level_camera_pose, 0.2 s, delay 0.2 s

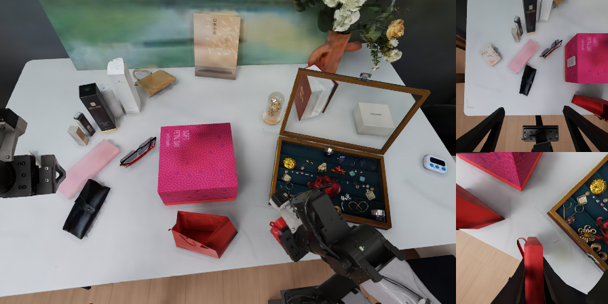R 165 647 161, -24 91 35, 82 0 57, 22. L -362 459 215, -4 89 45, 99 -1 12, 92. Camera 758, 2 86 52, 100 -3 0
R541662290476591535582500557022 L410615304496589545599499512092

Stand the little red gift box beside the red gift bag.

R539667292471587540580499559016
